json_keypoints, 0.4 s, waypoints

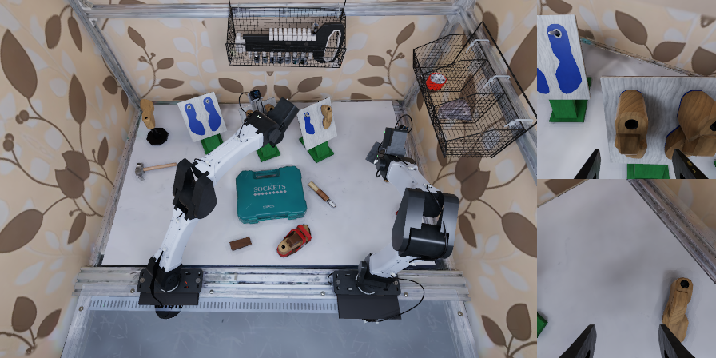R 414 -398 111, 63 -24 -74, -48 -87 -12, 52. L 497 40 196, 74 34 -59, 41 -91 -1, 58. Camera -122 -27 947, 47 3 -88, 1 -100 -2
{"right": {"points": [338.4, -368.5, 200.0, 430.8, -366.1, 115.4, 396.5, -429.1, 107.0]}, "left": {"points": [408.1, -0.1, 266.4, 512.4, 4.9, 195.6, 480.6, 75.7, 196.3]}}

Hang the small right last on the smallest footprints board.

{"right": {"points": [354.9, -420.3, 170.6, 423.4, -433.7, 66.6, 374.9, -486.6, 66.2]}, "left": {"points": [408.5, -0.8, 264.7, 512.3, 3.9, 193.3, 480.8, 74.8, 194.3]}}
